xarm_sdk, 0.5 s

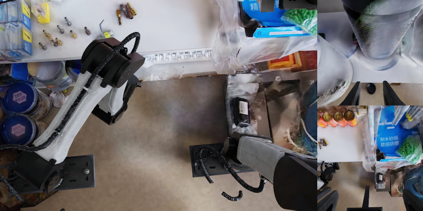R 272 -274 617, 46 0 -89, -2 -100 -1, 94. L 332 72 78, 77 4 -64, 1 -100 -5, 34. Camera 7 -12 1021, 20 -6 -98, -9 -100 4
right.set_servo_cartesian([271.7, -274.0, 616.9, -179.3, -27.6, -1.5])
right.set_gripper_position(850)
left.set_servo_cartesian([331.6, 72.2, 77.7, -175.2, -50.0, -3.2])
left.set_gripper_position(307)

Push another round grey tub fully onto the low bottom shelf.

right.set_servo_cartesian([271.6, -273.9, 617.1, -179.3, -27.6, -1.4])
left.set_servo_cartesian([280.8, 101.7, 96.1, -170.1, -44.4, -0.8])
left.set_gripper_position(297)
